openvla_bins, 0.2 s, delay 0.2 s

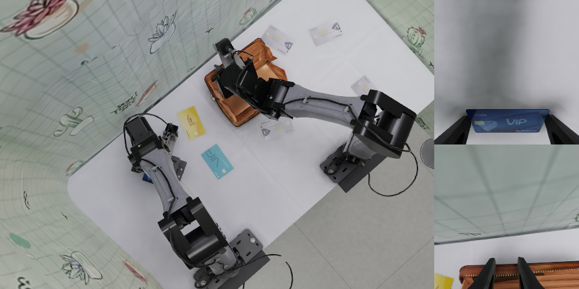R 13 -208 1201, -46 -53 71, 82 -55 13, 27. L -155 72 1265, -4 25 97, 95 30 -4, 85. Camera 1280, 0 -9 -100

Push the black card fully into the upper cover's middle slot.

131 130 127 125 131 127 73 128 128 128 128 128 128 220
